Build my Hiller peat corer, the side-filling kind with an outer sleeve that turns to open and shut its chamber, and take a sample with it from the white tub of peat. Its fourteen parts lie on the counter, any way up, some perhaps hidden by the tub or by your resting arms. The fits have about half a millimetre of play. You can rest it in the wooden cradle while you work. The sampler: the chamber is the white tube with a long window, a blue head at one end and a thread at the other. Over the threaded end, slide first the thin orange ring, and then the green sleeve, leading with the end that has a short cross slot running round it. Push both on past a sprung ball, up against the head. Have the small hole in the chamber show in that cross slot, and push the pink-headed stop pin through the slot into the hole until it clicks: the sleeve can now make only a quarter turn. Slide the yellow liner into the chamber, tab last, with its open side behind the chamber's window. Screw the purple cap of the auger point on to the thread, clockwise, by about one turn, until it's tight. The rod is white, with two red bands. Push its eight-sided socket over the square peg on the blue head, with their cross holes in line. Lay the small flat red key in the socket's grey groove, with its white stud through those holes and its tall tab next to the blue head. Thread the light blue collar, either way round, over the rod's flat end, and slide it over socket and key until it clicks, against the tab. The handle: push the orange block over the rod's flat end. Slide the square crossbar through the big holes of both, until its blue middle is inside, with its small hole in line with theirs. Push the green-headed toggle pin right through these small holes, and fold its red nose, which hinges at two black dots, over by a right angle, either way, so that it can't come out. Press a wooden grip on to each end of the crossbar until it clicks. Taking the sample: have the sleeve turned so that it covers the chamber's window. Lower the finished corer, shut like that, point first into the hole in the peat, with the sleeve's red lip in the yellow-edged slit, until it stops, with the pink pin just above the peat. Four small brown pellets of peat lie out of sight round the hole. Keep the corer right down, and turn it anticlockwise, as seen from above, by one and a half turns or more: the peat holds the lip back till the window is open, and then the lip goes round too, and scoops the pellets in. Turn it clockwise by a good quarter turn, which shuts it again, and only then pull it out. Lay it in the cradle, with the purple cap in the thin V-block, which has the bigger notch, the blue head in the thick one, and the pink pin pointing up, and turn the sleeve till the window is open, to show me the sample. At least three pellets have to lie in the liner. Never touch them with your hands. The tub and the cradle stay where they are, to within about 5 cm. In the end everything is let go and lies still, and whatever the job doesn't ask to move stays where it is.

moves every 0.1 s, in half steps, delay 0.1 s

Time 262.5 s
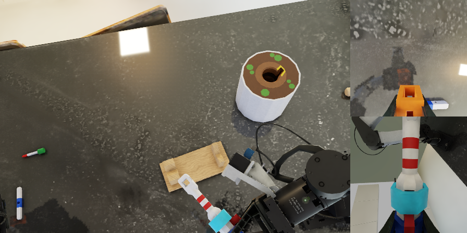C567 R507633248416525451518597519030 L365700270462592509481483597026

L548452640519608526490
L562452630517608530490
L576452621516608532490
L588452615516606534490
L599448607519606538490
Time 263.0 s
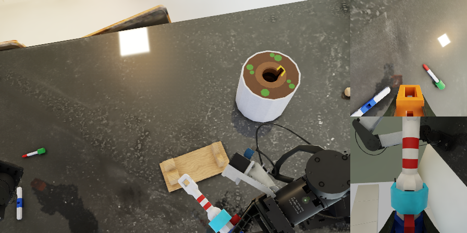C567 R507633248416525451518597519030 L373692295463580547550474583026

L606446602521604541490
L617442588522602545490
L625438581526600546490
L633434569529598548490
L637430559533596551490
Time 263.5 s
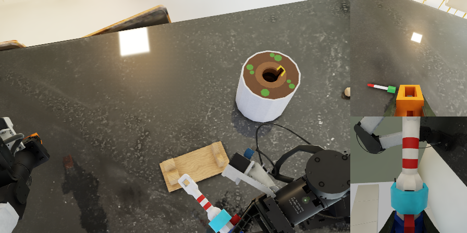C567 R507633248416525451518597519030 L391683314482562576594487533026

L644428544536594554490
L648426533540592555490
L653424518544590555490
L656424506548588556490
L657422490552584557490
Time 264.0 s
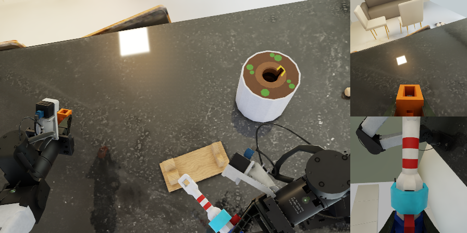C567 R507633248416525451518597519030 L416671325514540591596519477026

L655422477556582556490
L654420461563578555490
L651422448567576554490
L648424431572572551490
L642424422576570547490
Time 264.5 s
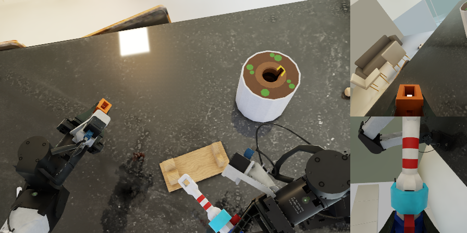C567 R507633248416525451518597519030 L444657323549515586563562453026

L634426406581566544490
L627428394585562543490
L617432380588558538490
L609430370594554532490
L593440369591548526490
